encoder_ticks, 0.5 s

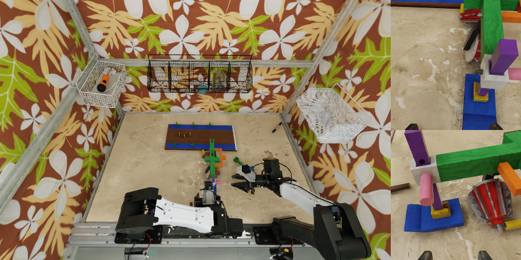R joints 7 70 23 -7 -62 -47, 209 -126 97, 15 91 -39, 98 -20 -7, 37. L joints -91 101 69 -65 -54 -98, 133 14 121, 80 7 -59, 6 -100 -3, 59. Camera -109 64 874, 63 0 -78, 0 -100 1
2129,2839,2311,1963,1340,1515,37,1016,3199,2831,1305,1433,936,59

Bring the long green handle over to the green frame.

2094,2848,2445,1659,1546,1523,43,1129,3135,2896,1120,1692,1079,33
